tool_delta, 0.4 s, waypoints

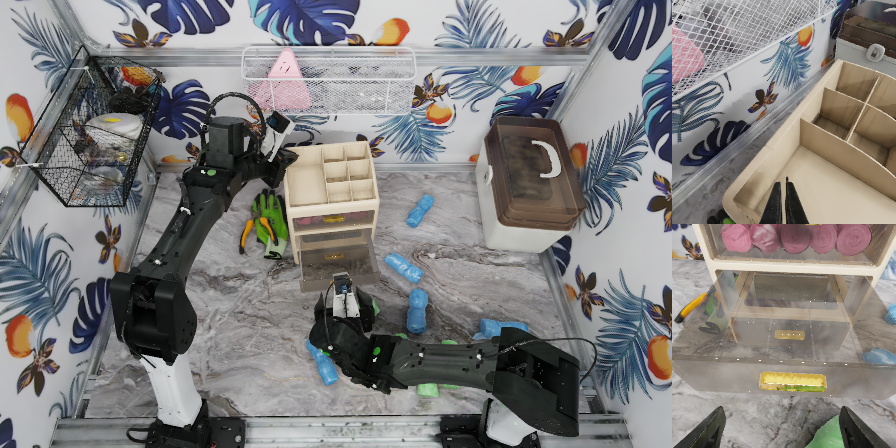R 17 808 354, -15 40 90, 99 -2 17, 77. L -92 649 616, 64 44 63, 69 4 -72, 5. Camera 944, 1 83 56, 100 -1 0

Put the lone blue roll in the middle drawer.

R441454424519447484487 L474502506499492494501
